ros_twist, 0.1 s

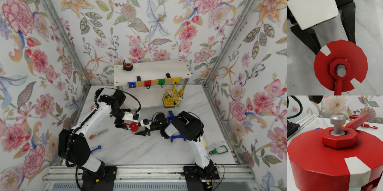R 246 89 79, -15 99 -8, 99 15 4, 51. L 255 135 166, -4 -41 -91, -97 22 -5, 81. Camera -110 31 878, 64 1 -77, 0 -100 -1

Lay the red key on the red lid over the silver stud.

right_twist: {linear: {x: 0.000, y: 0.000, z: 0.000}, angular: {x: 0.00, y: 0.00, z: 0.00}}
right_gripper: {position: 0.011}
left_twist: {linear: {x: -0.017, y: -0.001, z: -0.005}, angular: {x: -0.17, y: 0.06, z: 0.20}}
left_gripper: {position: 0.082}
